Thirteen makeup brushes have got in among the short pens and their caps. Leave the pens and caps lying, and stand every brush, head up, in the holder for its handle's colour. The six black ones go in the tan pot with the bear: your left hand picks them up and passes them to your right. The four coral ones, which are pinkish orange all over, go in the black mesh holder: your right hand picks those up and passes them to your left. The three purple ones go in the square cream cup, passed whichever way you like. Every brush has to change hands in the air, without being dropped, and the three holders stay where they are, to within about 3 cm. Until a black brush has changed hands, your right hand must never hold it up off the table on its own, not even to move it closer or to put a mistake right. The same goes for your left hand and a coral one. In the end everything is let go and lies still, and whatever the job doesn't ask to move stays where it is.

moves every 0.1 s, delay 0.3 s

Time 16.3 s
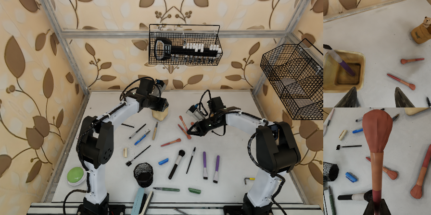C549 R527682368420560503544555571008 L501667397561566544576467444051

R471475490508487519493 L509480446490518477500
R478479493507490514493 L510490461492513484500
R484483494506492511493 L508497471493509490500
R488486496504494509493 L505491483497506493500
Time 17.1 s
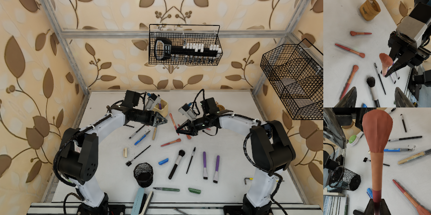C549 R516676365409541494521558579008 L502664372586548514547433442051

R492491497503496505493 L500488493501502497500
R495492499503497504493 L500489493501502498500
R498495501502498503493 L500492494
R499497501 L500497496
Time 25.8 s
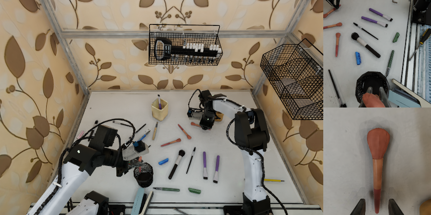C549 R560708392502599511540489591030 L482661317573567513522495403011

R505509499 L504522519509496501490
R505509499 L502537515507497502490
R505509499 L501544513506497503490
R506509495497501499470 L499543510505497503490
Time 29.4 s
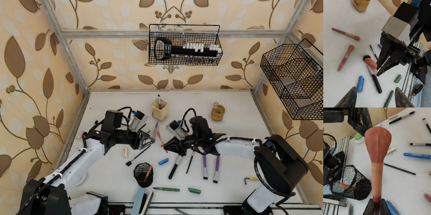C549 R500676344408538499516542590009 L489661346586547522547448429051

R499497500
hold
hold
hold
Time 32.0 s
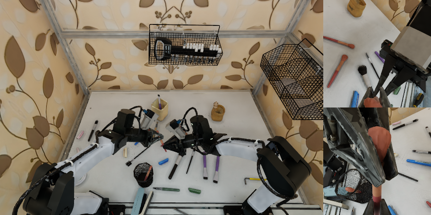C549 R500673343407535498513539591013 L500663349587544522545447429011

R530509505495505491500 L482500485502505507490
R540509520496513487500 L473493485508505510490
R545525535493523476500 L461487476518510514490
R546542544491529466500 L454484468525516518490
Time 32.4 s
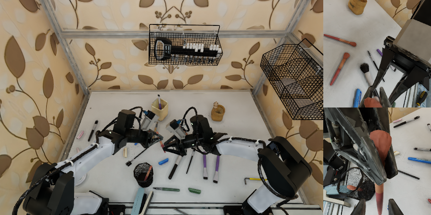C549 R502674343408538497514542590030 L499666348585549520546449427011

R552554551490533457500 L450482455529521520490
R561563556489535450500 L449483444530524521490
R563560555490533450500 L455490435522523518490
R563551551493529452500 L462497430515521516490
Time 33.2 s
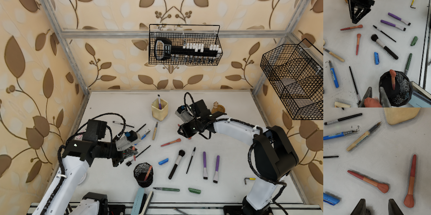C549 R524688376457584532577515562030 L471660325571565526530506405011

R519516504497505490500 L498505482494502499490
R516515500496504493500 L500501487495500498490
R513513499496503494500 L501499491495499498490
R512513499497503495500 L501498492495499497490
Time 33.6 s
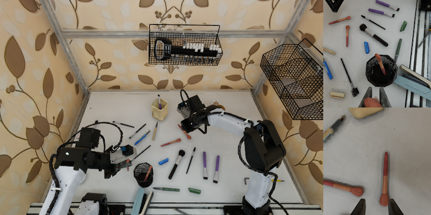C549 R529691381473590535583503556030 L468663317569569521523507403011

R512514498497503495500 L501498492495499497490
R511514498496502496500 L502498493495499497490
R510513498496502496500 L503497495497500497490
R508510497497501497500 L503496497498500497490
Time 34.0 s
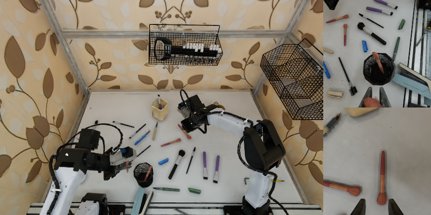C549 R530691382475590536583502555030 L468663316569570520523505403011

R504504498 L503496498
L503496500
L502497501
L501498501
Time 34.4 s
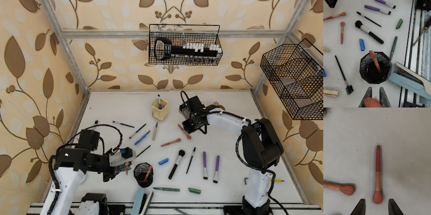C549 R532694382478592533584501554030 L468663314570569518523502403011

L501498501
L500498501
hold
L500499502
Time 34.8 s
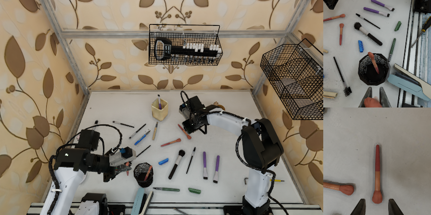C549 R532694381478592533584501554030 L469663314571568518524501403011

hold
hold
L500499502
hold
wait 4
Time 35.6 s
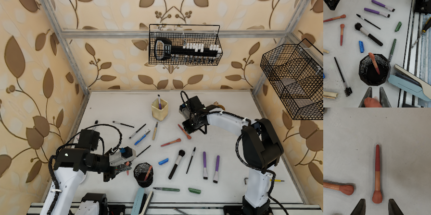C549 R532694381478592533584501554030 L469663314571568519524502403011

hold
R496500506 L501499507500496500490
R493501512501500501500 L502498514500492500490
R484512528502501502500 L510497519501491500490
R475523543504501502500 L515496521502490501490
R475535542502501502500 L523498516502494502490
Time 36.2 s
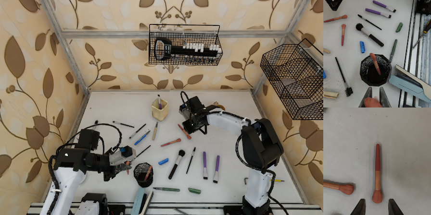C549 R532695381478592533584501554030 L469662316571567520526501404011

R480539534501500501500 L527500513502496502490
R486524523 L526503510501498502490
R488508519504500502500 L522506509500498502490
R491503514504500503500 L514508512502497502490
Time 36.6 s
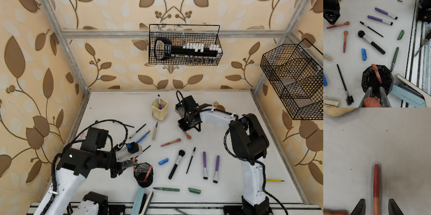C549 R527706391479593532584501554030 L478659317572566520525502403011

R493508510503501502500 L509509513504497502490
R494509508 L505519515507496502490
R495510506 L503530516508496502490
R496509504 L499547513506497504490
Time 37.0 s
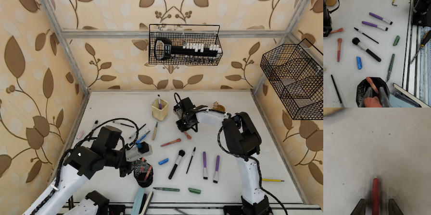C549 R526708393478592533584501554030 L484659317573566518522501403011

R496507504 L497555510505497505490
R496507504 L496552506504498505490
R496507504 L496547504503498505490
R499508500498500499470 L497532504503499504490
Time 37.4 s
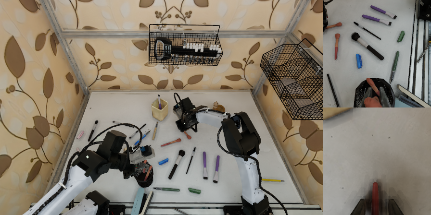C549 R525709394478592533584501554030 L484673318571569518523501403011

R502510496496500498471 L497523504503499504490
R503494492495501499489 L498513504504499503490
R502478490495501500493 L498509504504499503490
R499463484490506506493 L498508504503499503490
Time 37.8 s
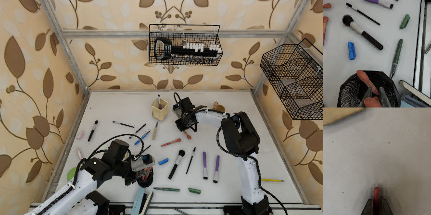C549 R524709395477591534584501554008 L483684317568571517524500403011

R496449481487511512493 L497509504503499503490
R491441475480519522493 L497508504503499503518
R488437469474525529493 L497508503503499503518
R482451460465526530493 L497507503502499502514
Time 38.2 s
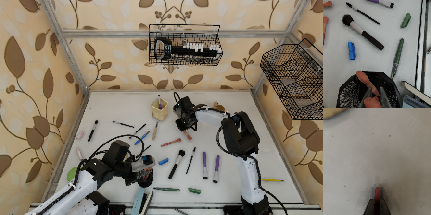C549 R525707392478594527587506550008 L483685317569571517523501403011

R476467453458524529493 L498504502
R462470446456518527493 L494497496499501503500
R452467443457513526493 L490490489497502504500
R446465443457509524493 L491467510509499504500
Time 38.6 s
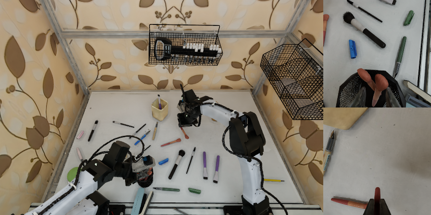C549 R521695385459591510590538521008 L483687318567572519524503403027

R441464440456505522493 L495443533522497502500
R444464440453504519493 L507431557536495503524
R449464441451505516493 L515432568543495505524
R462470449455506511493 L522451559538496506512
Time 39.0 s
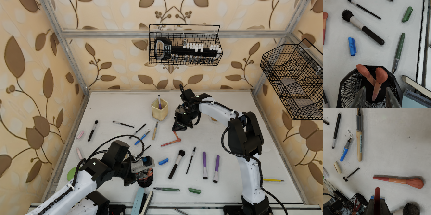C549 R508688372440578484580560492008 L482680320565572523523510403027

R472474457459506508493 L525466549532496506500
R483480470470504505493 L520478532522497504500
R489485481479502504493 L514481521515498501500
R494487487487501503493 L508481515510498499500
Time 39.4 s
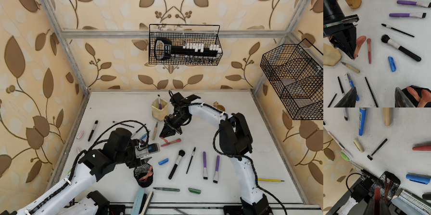C549 R494683359430560461572560464008 L488668336560565547521544413051

R495487489491500503493 L505482511507498498500
R496487489493499503493 L504482508505499497500
R496487490494499503493 L504482506504499496500
R497488490494499503493 L504483505504500496500
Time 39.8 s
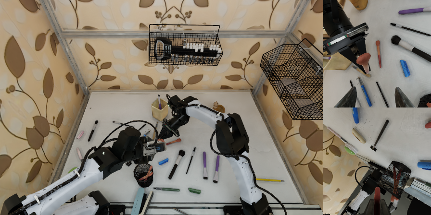C549 R493682357428554456570555454008 L491667340557563553520552417051

R497488490495499503493 L504484505504500497500
R497490491496499503493 L503486505503500497500
R498491494497499502493 L502490503502500498500
R499493497 L501496501
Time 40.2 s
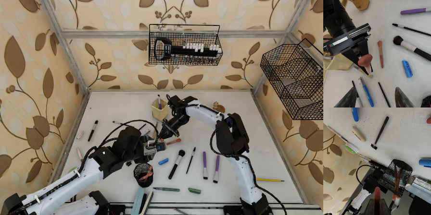C549 R492681356428552454569554452008 L491665341558561555520554418051

R500495499
hold
hold
hold
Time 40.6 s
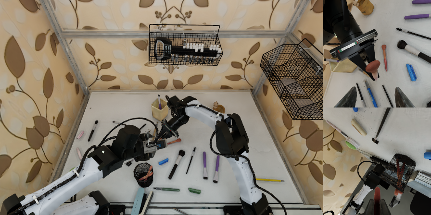C549 R491679354427549452569554451008 L492663341559559556521555420051

L506497507502499497500
L513493513504498495500
L520504517502499496500
L523515517499499499500
L519517512498500500500
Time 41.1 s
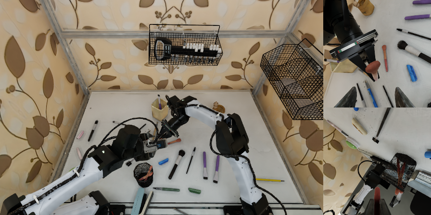C549 R491679354427549452569554451008 L493662343559557557522556420051

L514512508498500500500
L508502504500499499492
L505498502500499498492
L503498501500499499488
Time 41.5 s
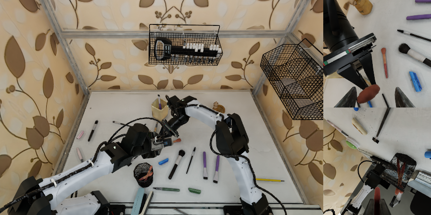C549 R491679354427549452569554451008 L498669347558560555521554419051

L502499501500499499492
L502500500500499499489
L502501500500499499493
L502501500500500500467
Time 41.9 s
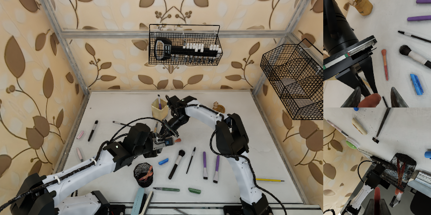C549 R491679354427549452569554451008 L499668347559559555521555419036

L501502500499500500470
L500504498499501501489
L500502499499501501489
L500502499499501501489
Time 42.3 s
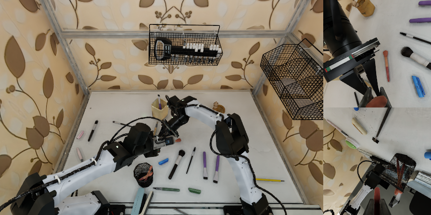C549 R491679354427549452569555452008 L500668348559558556523555419011

L500502499
R502499499499500499523 L500502499
R503499497499499499523 L500502499
R512497497500497498517 L497505493498502502490
R520496497501495498500 L494506487496503504490
R526498511517488500500 L489503482495505503490
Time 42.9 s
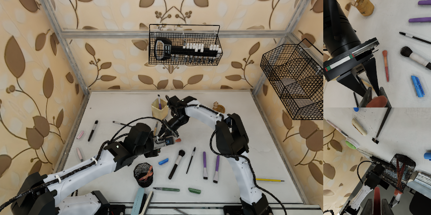C549 R492679354428549452569554452029 L500669348558559556522554419011

R529500527533483503500 L486497479494507502490
R525505531549472505500 L482497474491510502490
R521513525557463503500 L478501470488511503490
R517519518558455500500 L472505462482513503490
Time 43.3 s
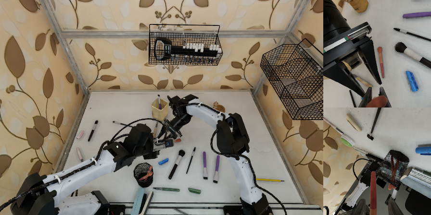C549 R497676355431554452572559463030 L498670344559563551517551416011

R515521514558449498500 L468505454478514502490
R514518514556445496500 L463500450476512499490
R515517516554442493500 L462497446474510496490
R515518519549439491500 L463494446474505493490
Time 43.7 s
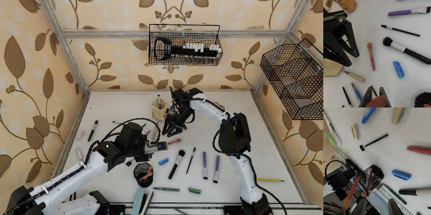C549 R502680362444574464572566523030 L490669337561570537510540409011

R515520521546437489500 L466493446474502491490
R515518522541434486500 L473493451477499490490
R517520521537433483500 L478493456479496489490
R514518518530438482500 L486494464483496490490
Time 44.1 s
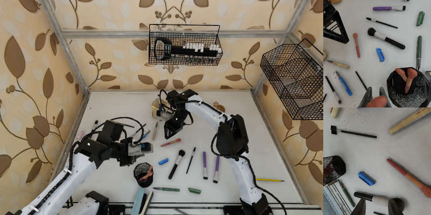C549 R506686363466591477544537582030 L477666328565573524511521403011

R512519515524443480500 L490495472486495491490
R508517509516459484500 L495496480490497493490
R504517506510472487500 L498497486492497494490
R503516505505484491500 L501498488494499495490
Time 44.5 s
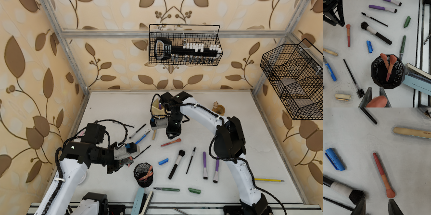C549 R509689366488599494490505599030 L469664320568571520521507403011

R504516505502491493500 L503498489495500496490
R504516504501495494500 L503499490496501496490
R503516504500496495500 L503499490496501496490
R502516503500497495500 L503499490496501496490
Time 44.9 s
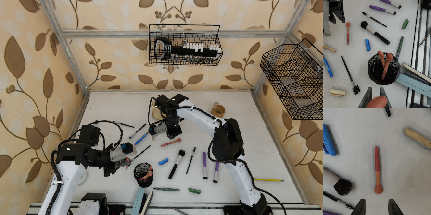C549 R509690367495600500470498595030 L467663319568570521524505403011

R502516503500498495500 L503499492497501497490
R502513503500499496500 L502500494497501498490
R500507502 L501501497
R499501501 L500501498
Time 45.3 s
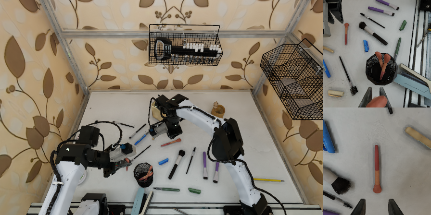C549 R510692367497600500467499595030 L468662318570569519524502403011

R498498501
R498498501
R499498501
R499498501
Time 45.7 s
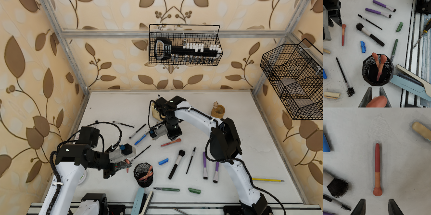C549 R511694367500600500467500594030 L468662316571568517523501403011

hold
hold
hold
hold
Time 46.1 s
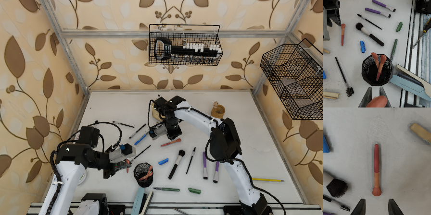C549 R510694368499600501467499594030 L468662317571568517523500403011

hold
R489508503502501502500 L502500508501495500490
R478516508505501505500 L503499515501491500490
R475534501503500503500 L511497520501490500490
R477548492500499500500 L518498521501490501490
R488545489 L525500516501495502490
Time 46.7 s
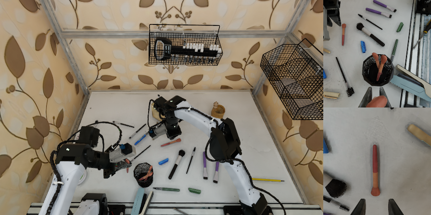C549 R508695368498600503466497594030 L469662318571567519526500403011

R495535493 L528500512502497502490
R501523498499502499500 L524500510502498501490
R503517500 L519502510503498501490
R505515499 L512507514505497501490
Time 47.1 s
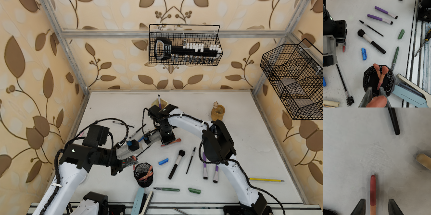C549 R503707365499600501464498593030 L477660319572567517524500403011

R506513497498502498500 L508511516508497501490
R505509499 L503525517508496502490
R505509499 L502537517508496502490
R505509499 L500548513506496504490
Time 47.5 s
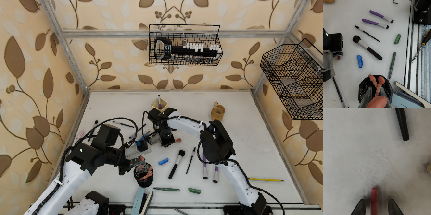C549 R502709365498600502464497593030 L483662319573567516521499402011

R505509499 L499551510504497504490
R507509496497502498471 L498542507504497504490
R509509493496501496471 L498535506503498504490
R507491492497502498489 L499520507504498503490
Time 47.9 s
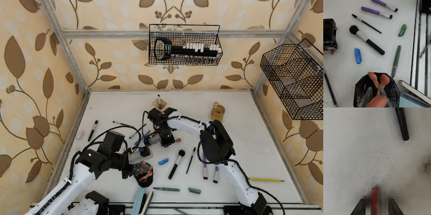C549 R502709365498600502464497593030 L482678319570570514522498403011

R506474490497503500493 L500511508504498502490
R503457489493513504493 L500503508505498501490
R498441488491522509493 L500502507505498501490
R488431490488535517493 L500502506504498501490
